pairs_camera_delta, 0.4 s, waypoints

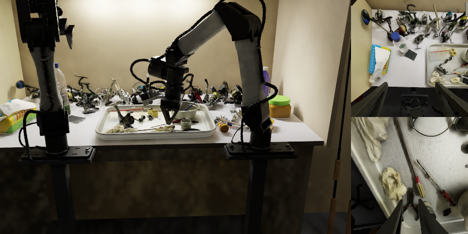R -22 10 1209, -13 92 37, 16 -34 92, 29. L -418 -250 1178, -1 70 71, 100 -5 7, 94. Camera 470, 0 -94 -34

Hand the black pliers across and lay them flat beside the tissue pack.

R: position x=+15 y=+31 z=+9 rotation rx=-3.8 ry=+5.9 rz=-10.7 grip=-1
